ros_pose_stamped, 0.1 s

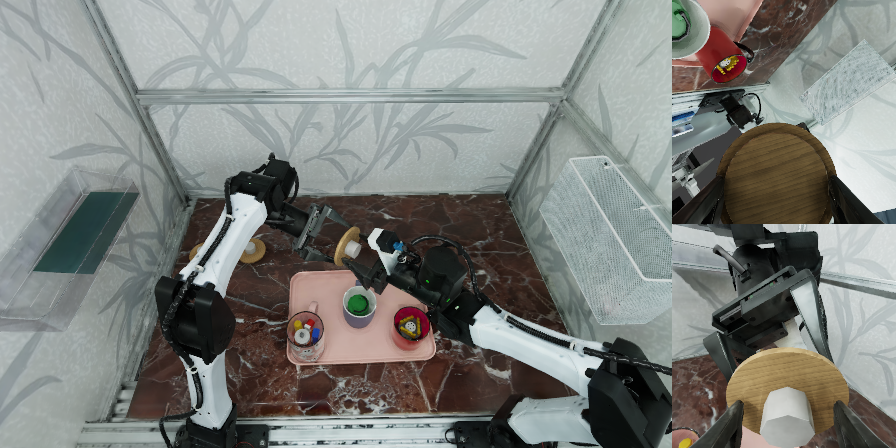R 308 11 295, 59 81 -4, 80 -58 14, 61. L 326 44 295, -19 -88 -44, 66 -45 61, 75. Camera -116 57 889, 64 -1 -77, -1 -100 0
right_pose: {position: {x: 0.3076, y: 0.0105, z: 0.2946}, orientation: {x: -0.617, y: -0.372, z: -0.639, w: 0.270}}
right_gripper: {position: 0.0612}
left_pose: {position: {x: 0.3264, y: 0.0437, z: 0.2948}, orientation: {x: 0.809, y: 0.259, z: -0.262, w: 0.459}}
left_gripper: {position: 0.0750}

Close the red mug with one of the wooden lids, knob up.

right_gripper: {position: 0.0213}
left_pose: {position: {x: 0.3262, y: 0.0438, z: 0.2949}, orientation: {x: 0.809, y: 0.258, z: -0.261, w: 0.458}}
left_gripper: {position: 0.0349}
